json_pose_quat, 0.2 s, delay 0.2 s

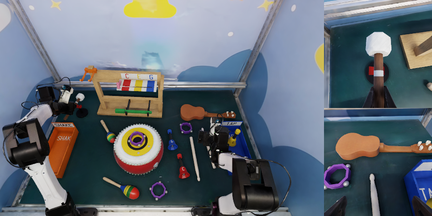R 378 -320 82, 84 -3 -53, -3 -100 1, 95. L 525 424 110, 68 -14 -72, -20 -98 -1, 13. Camera -130 -60 893, 64 -1 -77, 0 -100 1
{"right": {"position": [0.378, -0.320, 0.082], "rotation": [0.011, 0.876, -0.014, 0.483], "gripper": 0.095}, "left": {"position": [0.525, 0.424, 0.110], "rotation": [0.035, 0.922, -0.097, 0.374], "gripper": 0.013}}

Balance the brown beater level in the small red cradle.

{"left": {"position": [0.534, 0.426, 0.116], "rotation": [0.045, 0.916, -0.104, 0.384], "gripper": 0.000}}
